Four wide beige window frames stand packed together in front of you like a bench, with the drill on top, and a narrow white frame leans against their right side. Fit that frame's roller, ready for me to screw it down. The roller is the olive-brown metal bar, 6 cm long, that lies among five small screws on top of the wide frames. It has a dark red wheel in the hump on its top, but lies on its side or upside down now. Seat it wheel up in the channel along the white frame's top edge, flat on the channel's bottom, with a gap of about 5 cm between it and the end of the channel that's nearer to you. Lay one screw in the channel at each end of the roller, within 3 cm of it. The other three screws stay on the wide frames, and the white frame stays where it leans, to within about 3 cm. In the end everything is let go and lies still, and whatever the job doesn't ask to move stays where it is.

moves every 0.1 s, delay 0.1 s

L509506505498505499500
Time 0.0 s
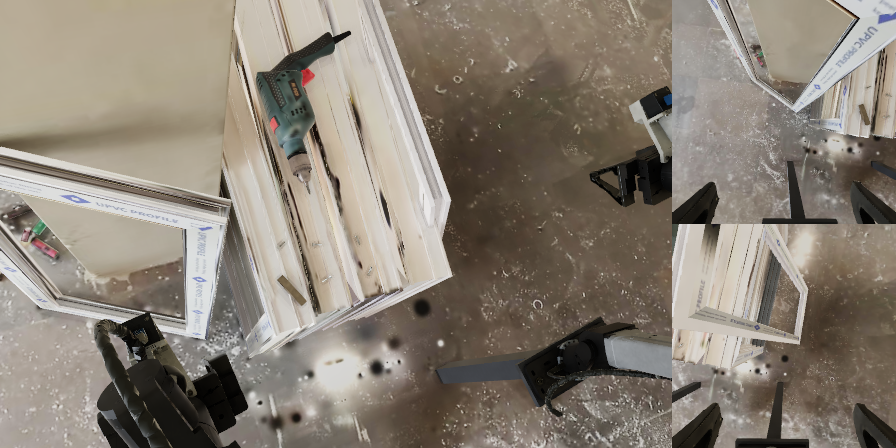C569 R649677333480588542590500543093 L491678255478588541590502544093

L517512510496509499500
L526520517494514498500
L529524520493517499500
L522520518494515500500
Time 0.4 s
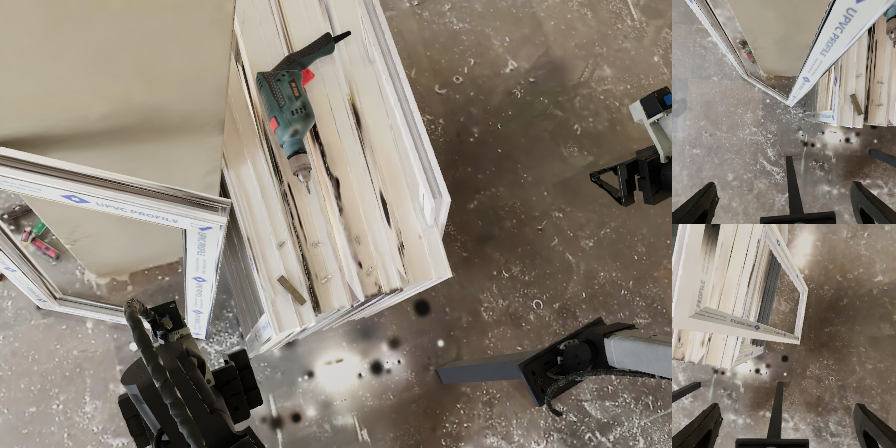C569 R649677333480588542590500543093 L497682258485591539594501534093

L519520520494516501500
L519521522494517502500
L517518520495515502500
L518521520494516502500
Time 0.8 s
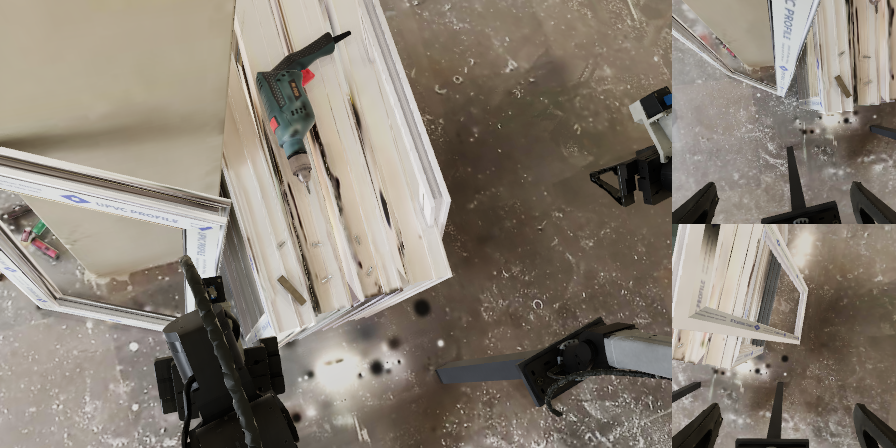C569 R649677333480588542590500543093 L506689263493594534599501517093

L519522521494518503500
L517519519495516503500
L518522520495517503500
L518524522495518503500
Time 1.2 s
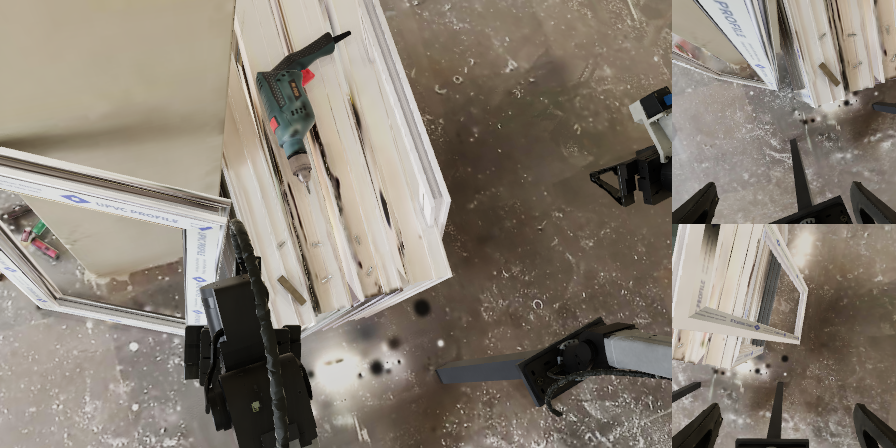C569 R649677333480588542590500543093 L512696269498596527600502500093

L516521519496516503500
L517525521495517503500
L518526521495518504500
L517524520495517503500
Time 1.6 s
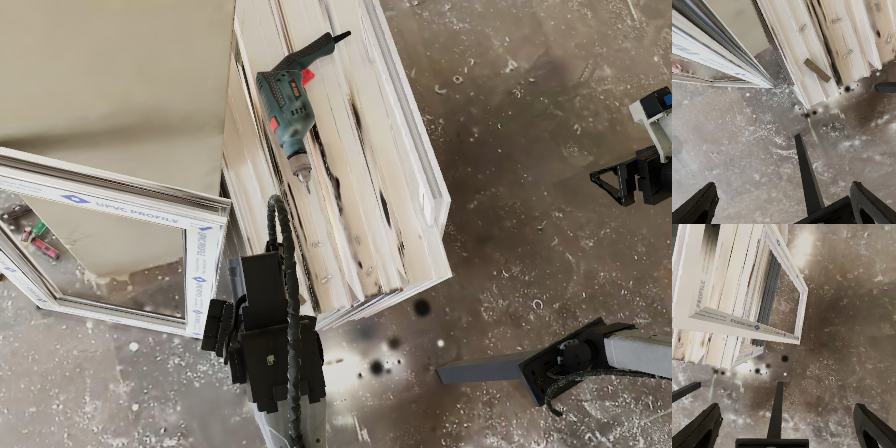C569 R649677333480588542590500543093 L519703274501598522598503483093

L517528520495517503500
L517529520495518503500
L516527519496517503500
L517531520495518503500
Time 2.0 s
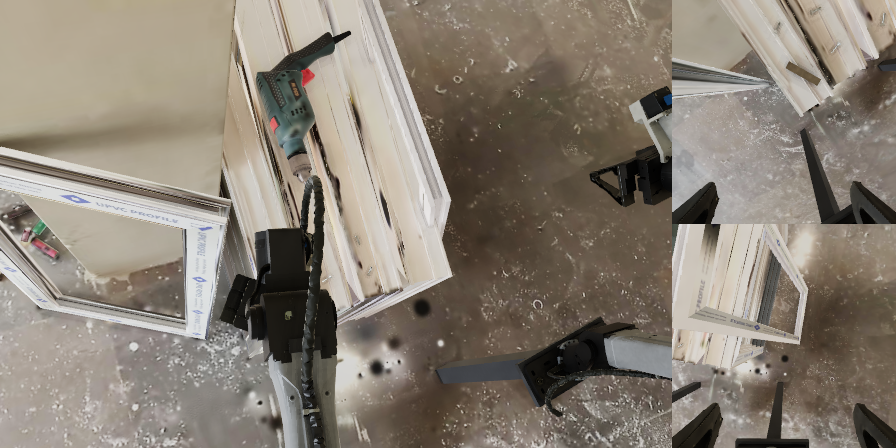C569 R649677333480588542590500543093 L525712280502599515594503466093

L516533520495518504500
L516534519495518504500
L516535520496518503500
L514536520496517503500
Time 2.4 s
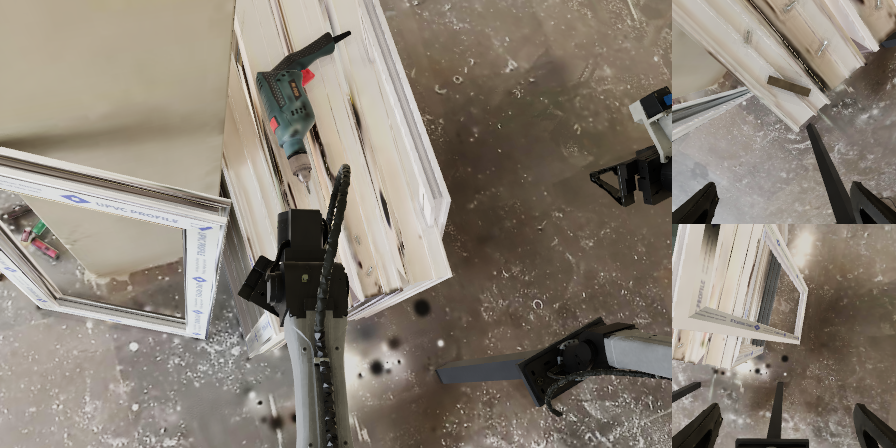C569 R649677333480588542590500543093 L531723286502600508587502450093

L514537520496517503500
L510528516497513502500
L508523514499512502500
L506518514500510501500
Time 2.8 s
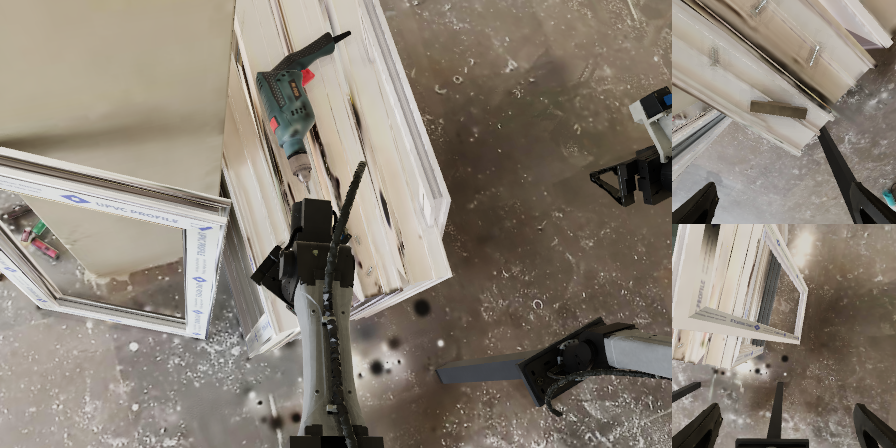C569 R649677333480588542590500543093 L535734290501600502579500438093

L506518514500510501500
L506519512499509501500
L505516510500507501500
L503511510500506501500
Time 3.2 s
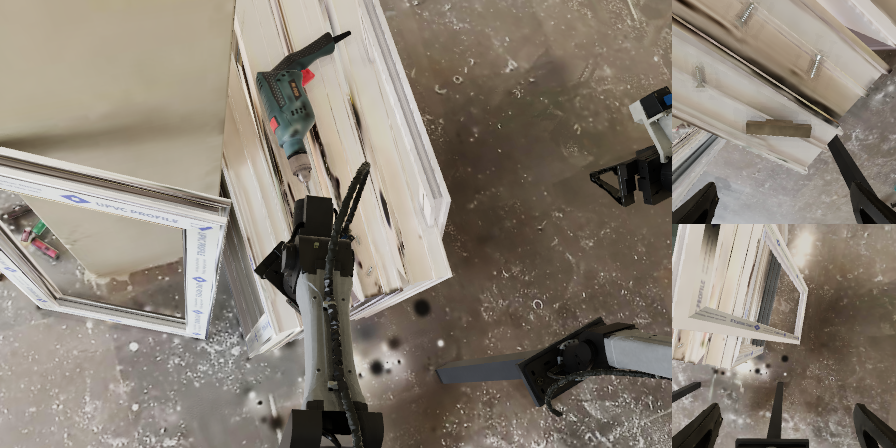C569 R649677333480588542590500543093 L536741292500600500574500432093

L503509508500505501500
L502510506499505501500
L503509506500504501500
L503508505500504501500
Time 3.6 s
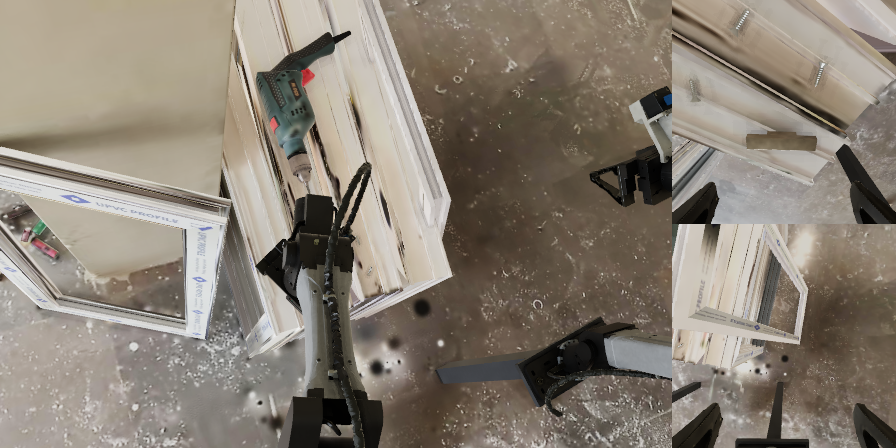C569 R649677333480588542590500543093 L536744294500600500572500430093

L502509505500503501500
L502508502
L501507501
L502505499
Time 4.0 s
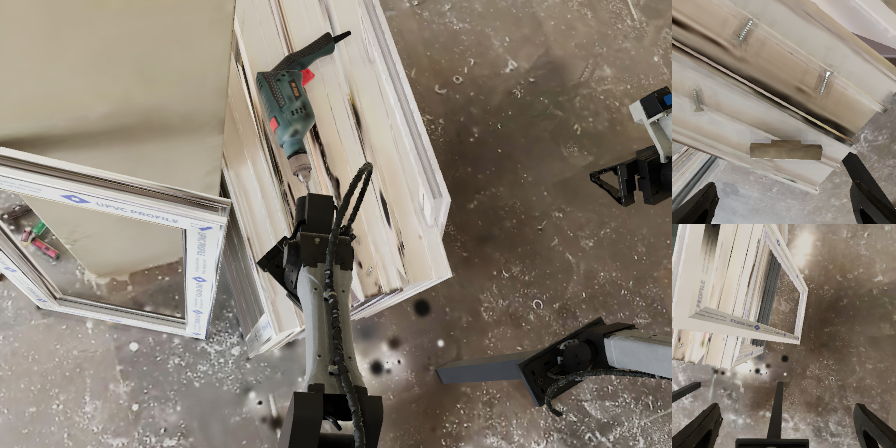C569 R649677333480588542590500543093 L537745295500600502571502429093

L502505498498502500500
L502505498498502500500
L502505498498502500500
L501505498
L501503498
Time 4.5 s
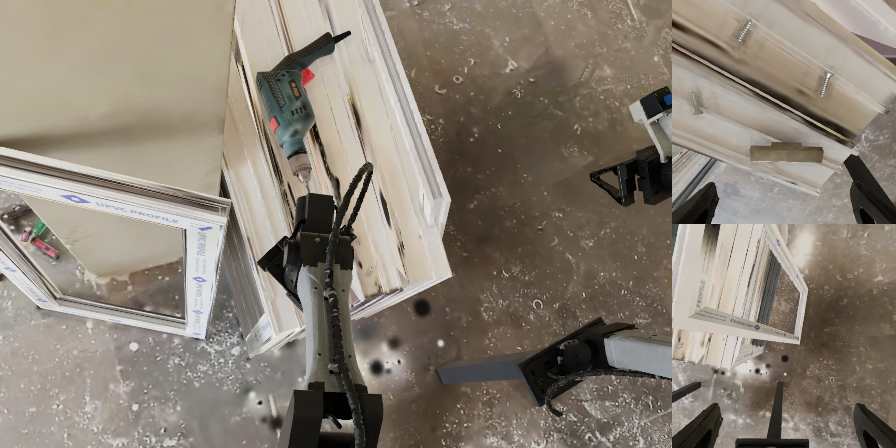C569 R649677333480588542590500543093 L537746295500600502570501429093

hold
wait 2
L501507500
L501513500
L501516500
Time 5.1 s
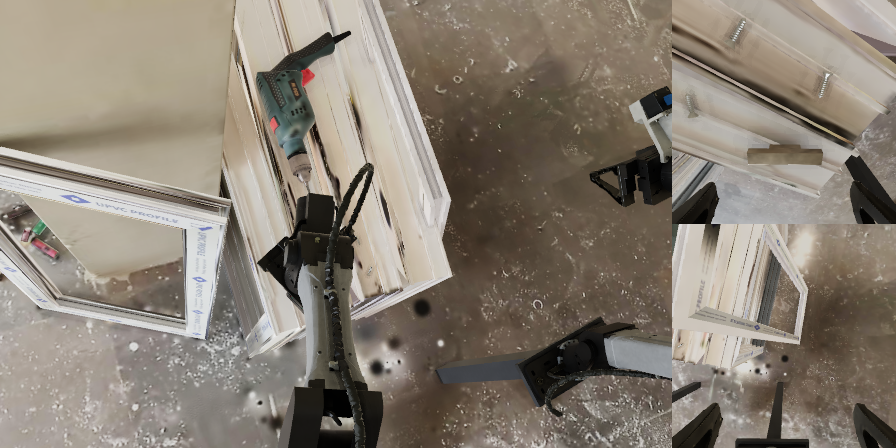C569 R649677333480588542590500543093 L537747295500600501569501428093

L500516500
L500513502
L500511503
L500508503
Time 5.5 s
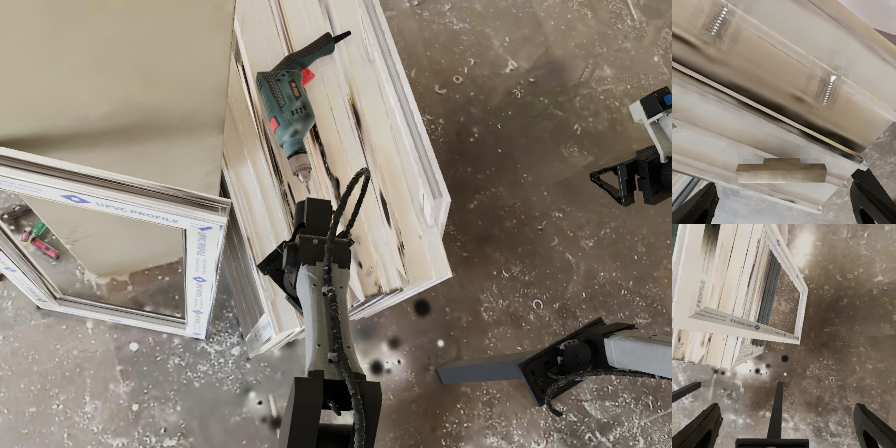C569 R649677333480588542590500543093 L537751295500600500569500428093

L500508502
L500509502
L500507501
L500507500
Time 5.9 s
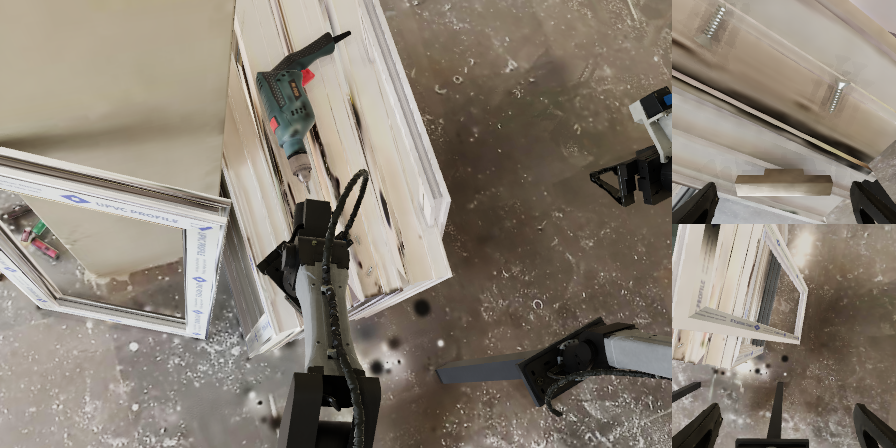C569 R649677333480588542590500543093 L537753295500600500569501428093

L500506500
L500504501
L500503501
L500502501
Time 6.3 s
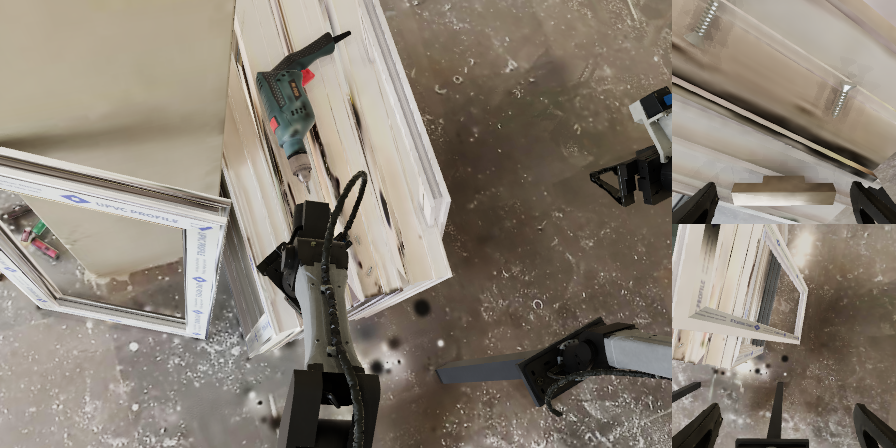C569 R649677333480588542590500543093 L537755295500600500569501428093

hold
hold
hold
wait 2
L500501499499500500461
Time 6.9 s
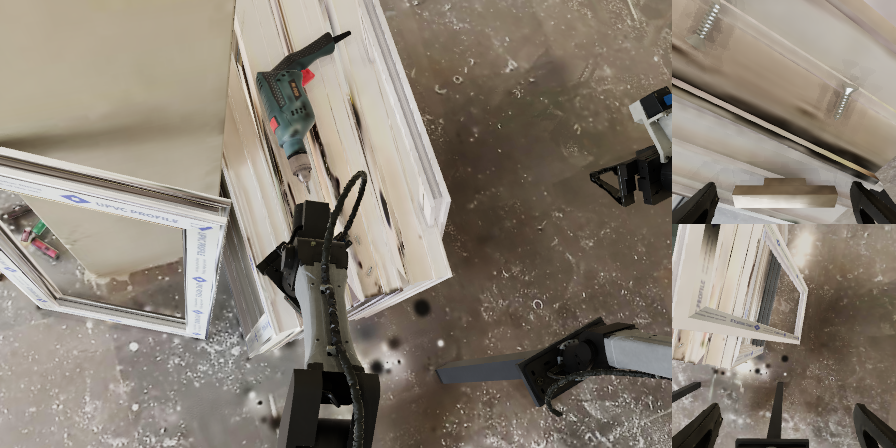C569 R649677333480588542590500543093 L537755295500600501569501428093

L500501499499500500461
L500501499500500500480
L500500500500500500492
L500500500500500500492
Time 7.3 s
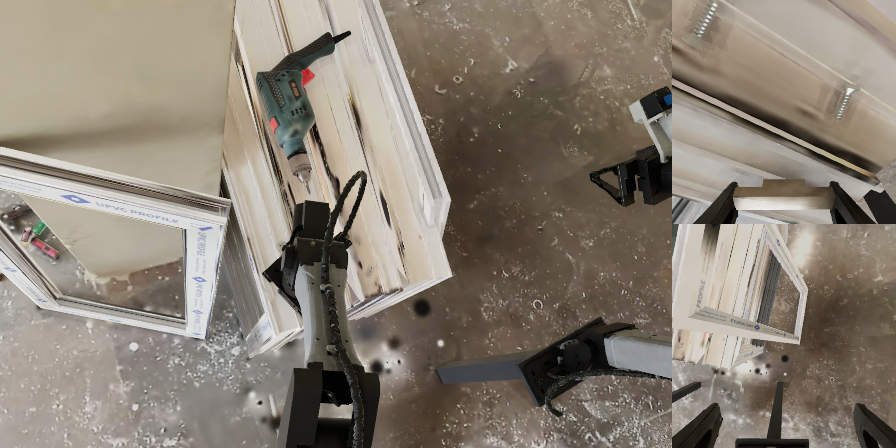C569 R649677333480588542590500543093 L537755295500600500569501428063

L500500500500500500492
R492500502500501504460 L503488503503498499490
R485500504501503509460 L506477506506496497490
R473500506501505516460 L513467513512493493490
R462500506500506522476 L519456520518491490490
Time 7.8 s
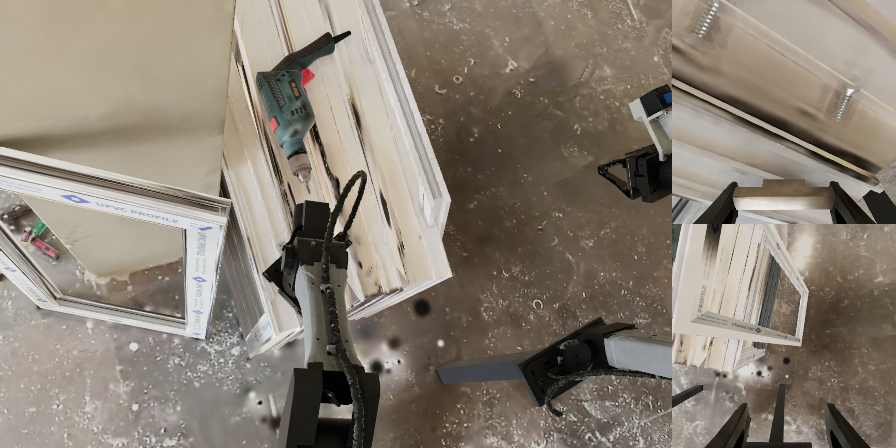C569 R649677333479588543591501542054 L537755295500600500569501428063

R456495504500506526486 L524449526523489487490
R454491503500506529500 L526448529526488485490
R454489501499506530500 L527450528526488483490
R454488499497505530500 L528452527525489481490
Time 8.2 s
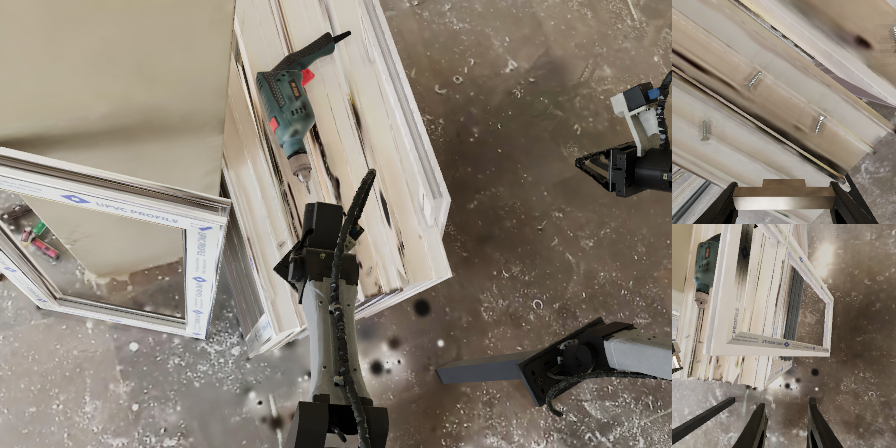C569 R636679335463582543591522536030 L543745300509598518576505436059

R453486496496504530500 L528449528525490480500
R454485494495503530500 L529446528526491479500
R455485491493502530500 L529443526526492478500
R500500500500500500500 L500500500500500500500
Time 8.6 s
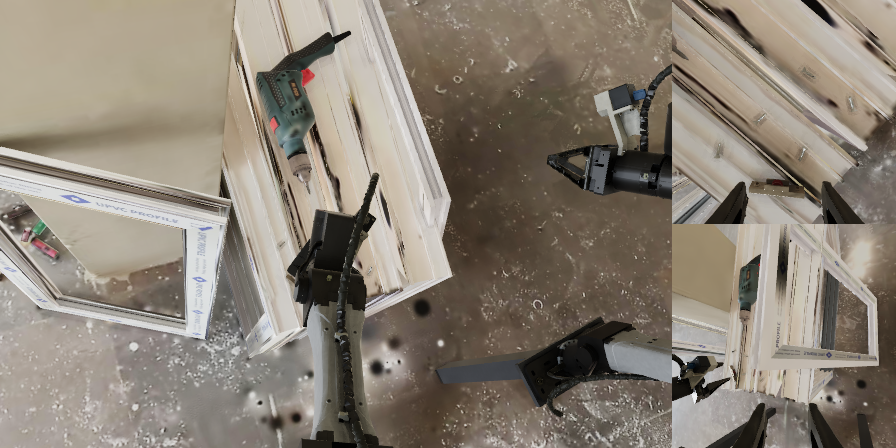C569 R625679334447574541585543531030 L549737304519592535582504443053

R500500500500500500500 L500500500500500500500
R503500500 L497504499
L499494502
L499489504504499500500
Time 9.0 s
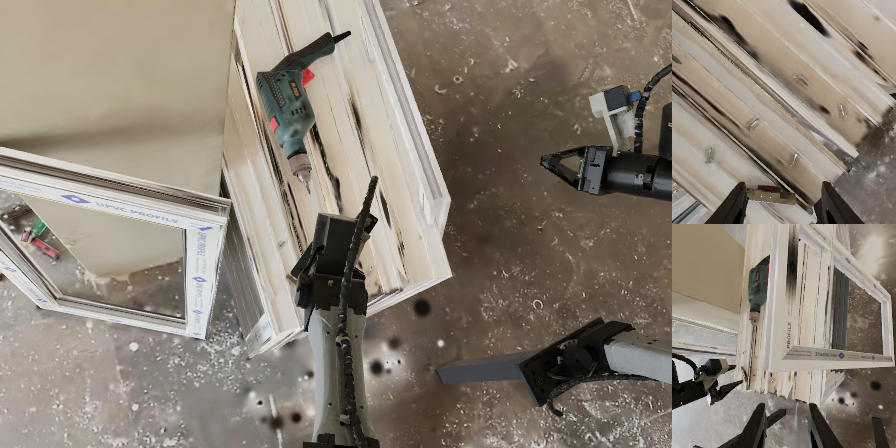C569 R622679334443571540582549530030 L551737304522590537583502445053

L499489504504499500500
L499492503503500500500
L500497501501500500500
L500500500
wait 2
L501496502
L501496503
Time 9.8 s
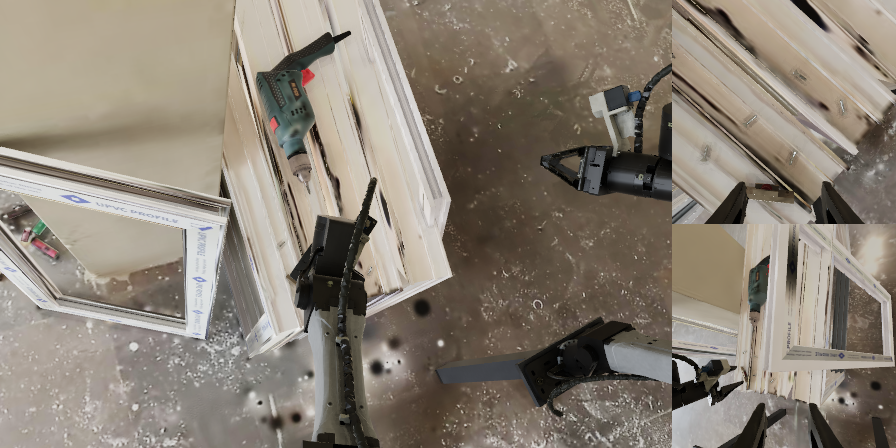C569 R622679334443571540582549530030 L551738303522591536583501445053

L501496503
L501496503
L500496502
L500496502
L500496501
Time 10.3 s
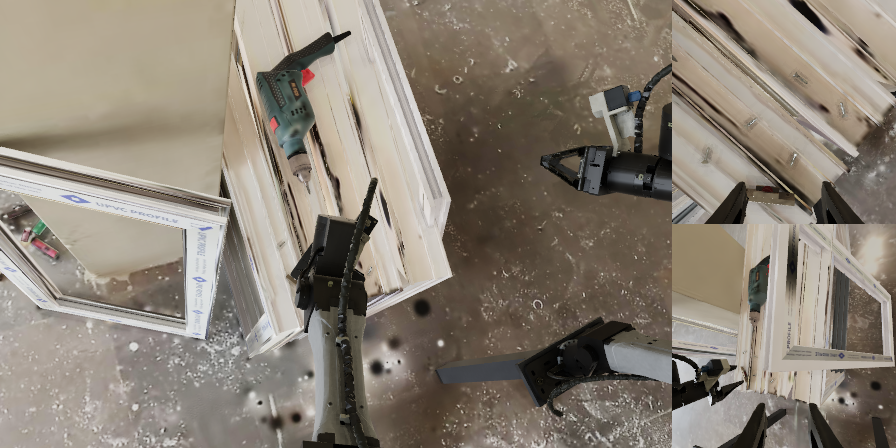C569 R622679334443571540582549530030 L551738304522590536583502445053

L500497501
L500497501
L500497501
L500497500
L500497500
L500498500
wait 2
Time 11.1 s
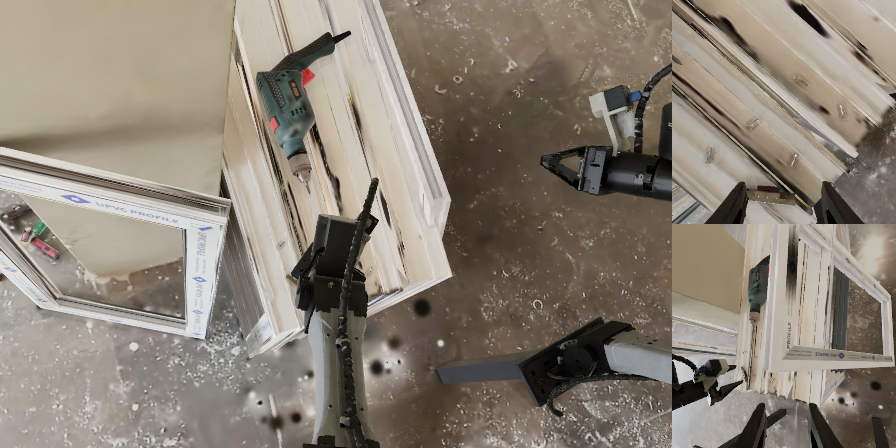C569 R622679334443571540582549530030 L551737304522590537583502445053

hold
L491504494496503502537
L481508488493505504537
L477513484491507505520
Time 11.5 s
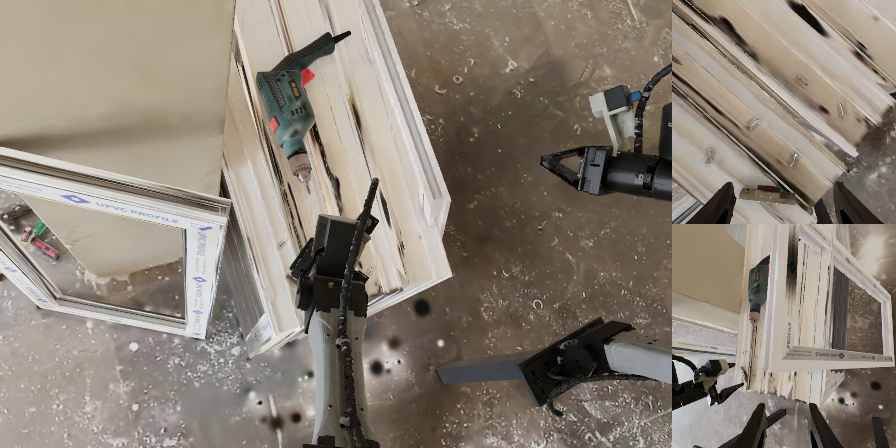C569 R622679334443571540582549530030 L551737303522590537583502444079

L476516484491507505500
L479517486492507504500
L484517487492507503500
L488520488492505502500
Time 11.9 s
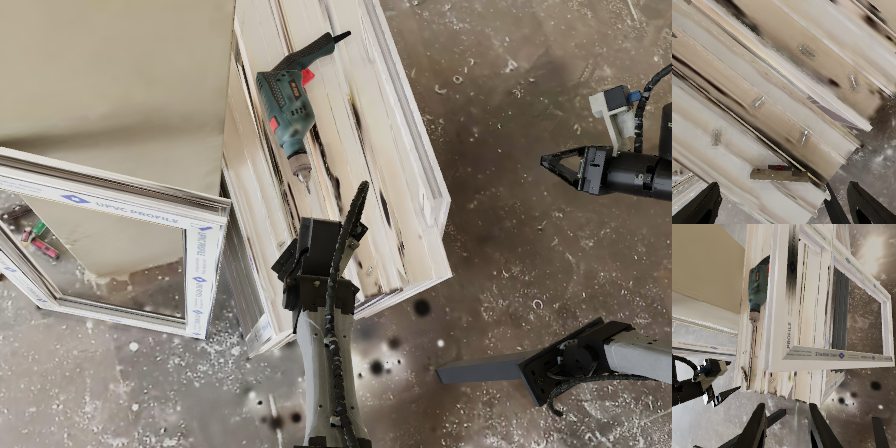C569 R622679334443571540582549530030 L545739300520593532579504439089

L491522489493504501500
L494524490493503501500
L494525491493502501500
L494522494494501500500
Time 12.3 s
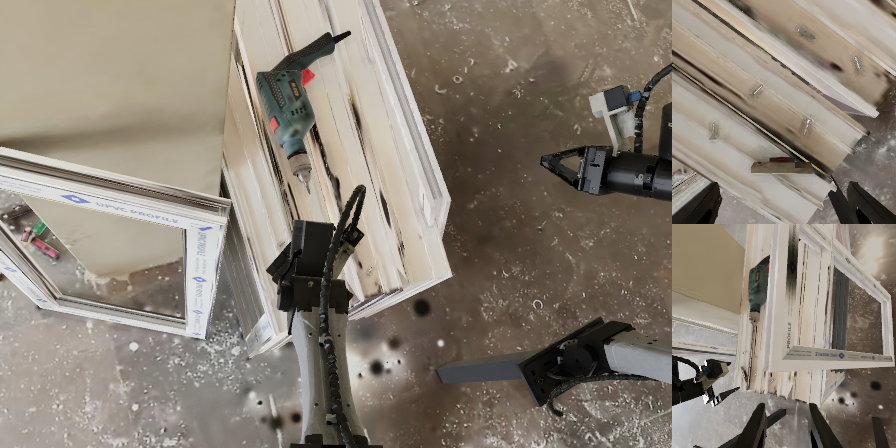C569 R622679334443571540582549530030 L544741299519594529577504436089

L494521495495501500500
L494520496495500500500
L495519496496500500500
L495517497496500500500
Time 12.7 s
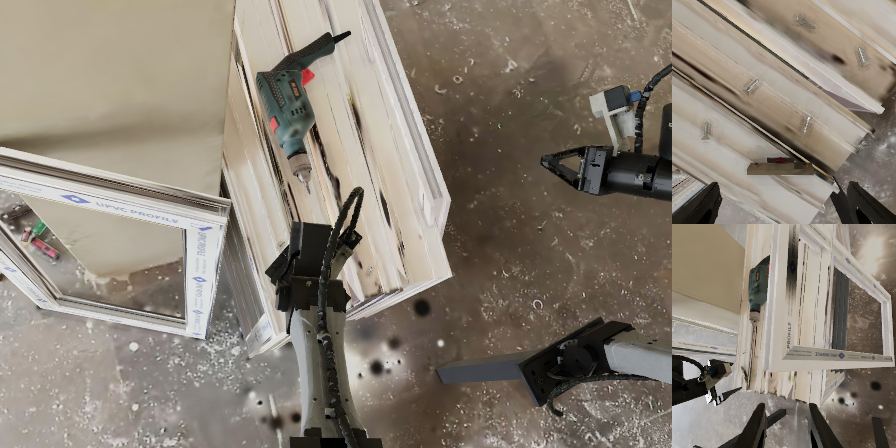C569 R622679334443571540582549530030 L543743298519594528576503436089

L495515496496500500500
L495514497496500500500
L495514497495500500500
L495514496495500500500
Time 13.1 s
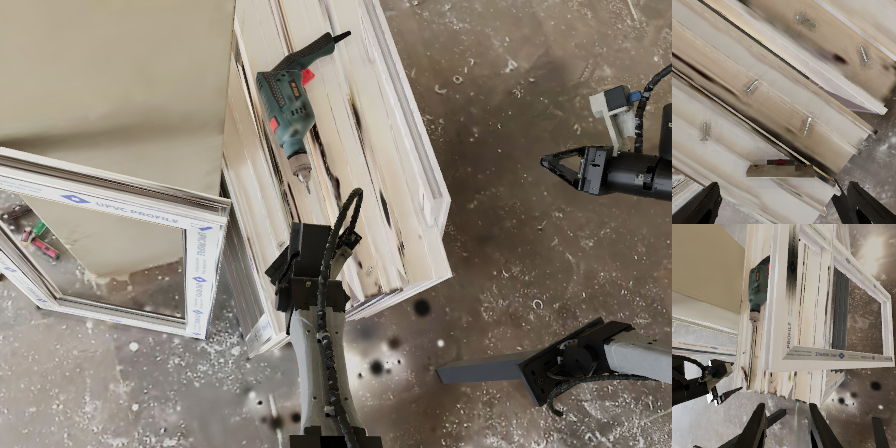C569 R622679334442571540582549530030 L543744298519594528576503436089

L496511496496500500500
L498505498
hold
hold
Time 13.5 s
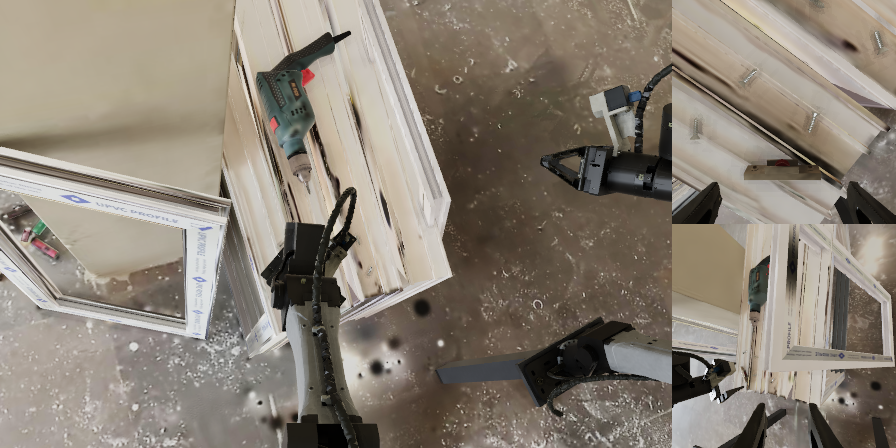C569 R622679334442571540582549530030 L542747297519595525576502436089

hold
L500505500
L500510501
L500511501500499499500
L500511502
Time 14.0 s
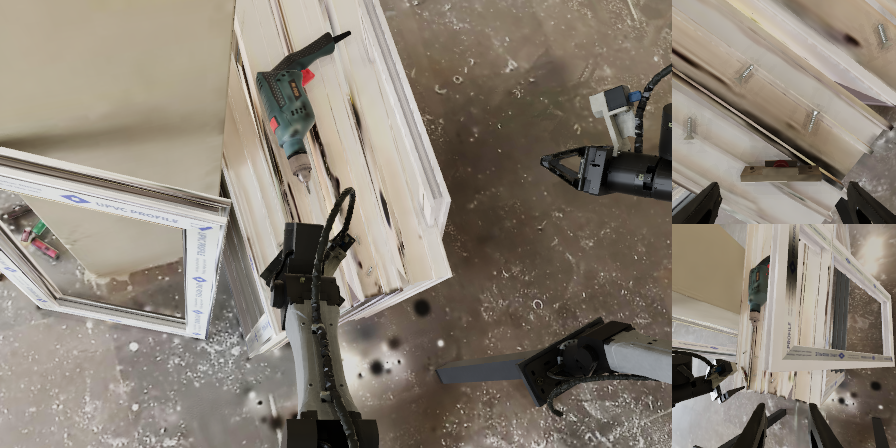C569 R622679334442571540582549530030 L542749297519595523576501435089

L500510502
L500509503
L501509503
L501509503
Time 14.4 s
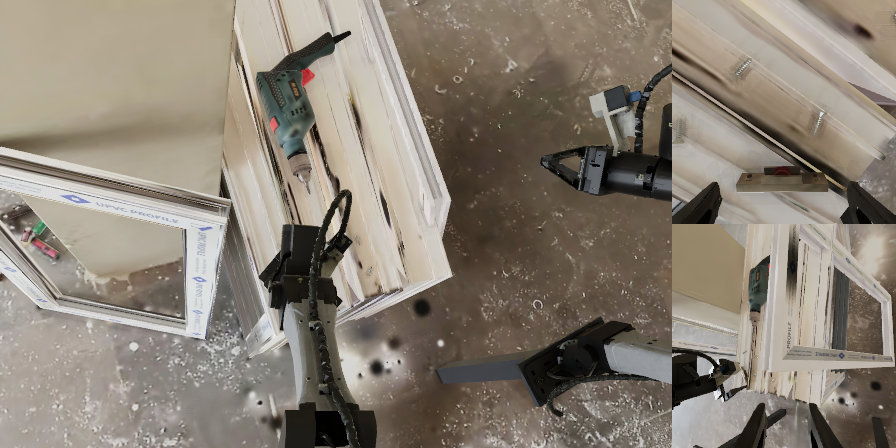C569 R622679334442571540582549530030 L542752297519595523577501436089

L501507502
L501506502
L501504501
L501503501
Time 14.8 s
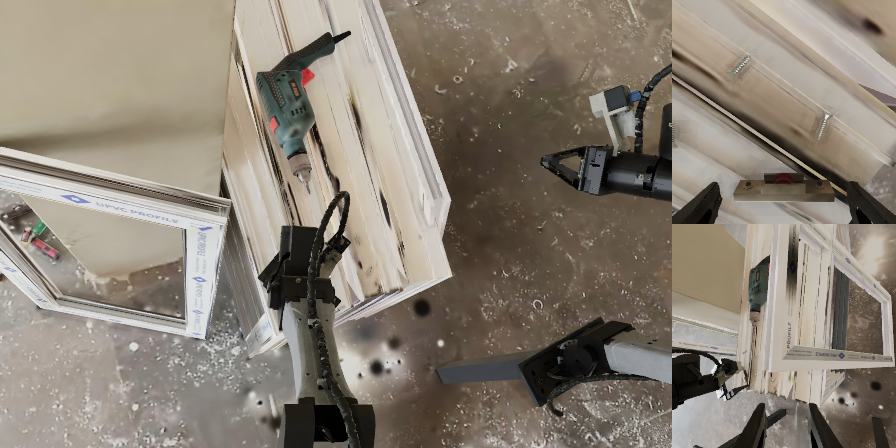C569 R622679334442571540582549530030 L541754297519595523577501436089

L502502501
L502502501
L502501501
L501501500
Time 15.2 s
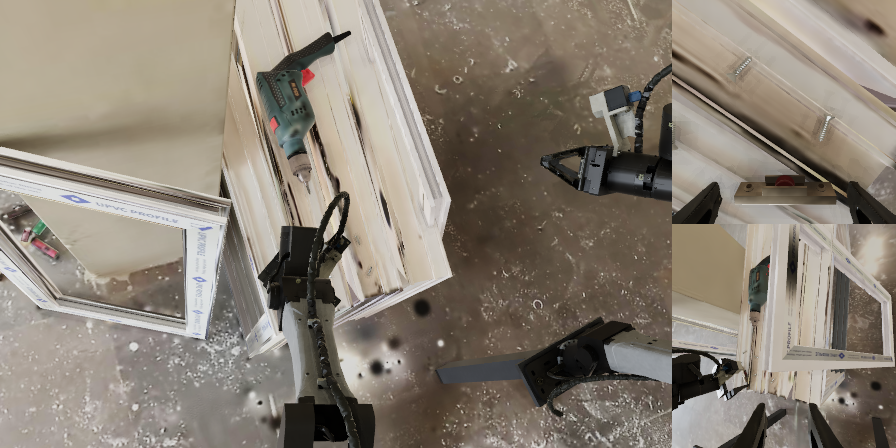C569 R622679334442571540582549530030 L541754298519595524577501436089

hold
hold
hold
hold
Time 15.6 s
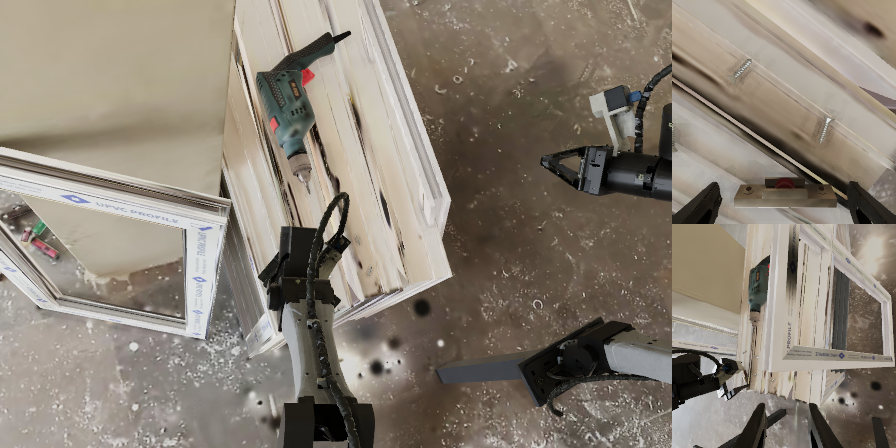C569 R622679334442571540582549530030 L542754298519595525577501436089

hold
hold
R500501500
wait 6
L500501499499499500465
L500501499500499500465
L499500501500500501481
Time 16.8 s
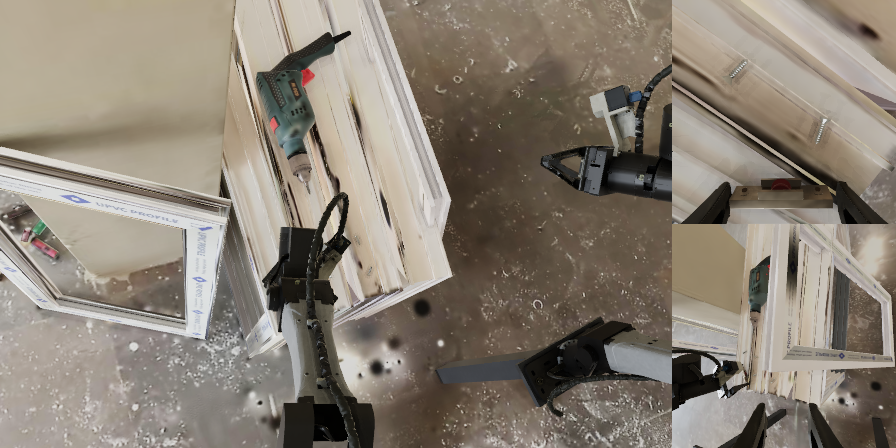C569 R622679334442571540582549530030 L542754297521595524577499436069

L498500501500500502492
L498500501500500502492
L498500501500500502492
R489504500498498501500 L501488502502500500490
R478508500497496503500 L503475504503499498490
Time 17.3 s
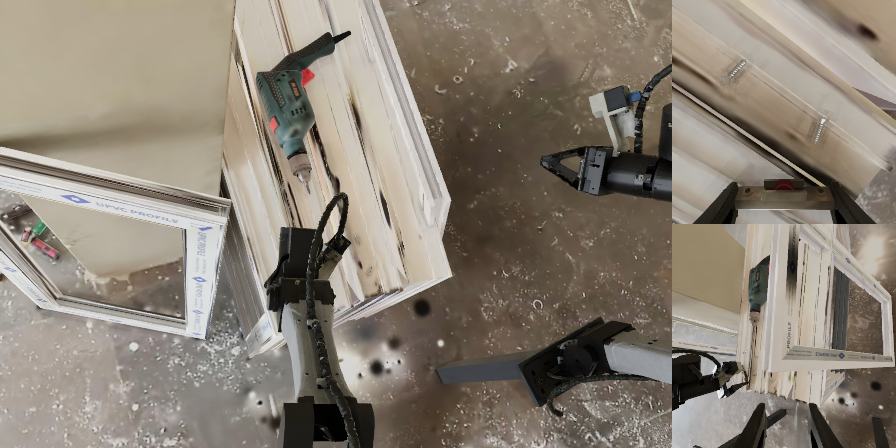C569 R622679334442571540582549530030 L542754297521595524577499436063

R465513499495493504500 L508465507506499494490
R457518498493492504500 L514455512510500489490
R460518499493493504500 L518450517513501487490
R460517497494494505500 L523450519515502484490
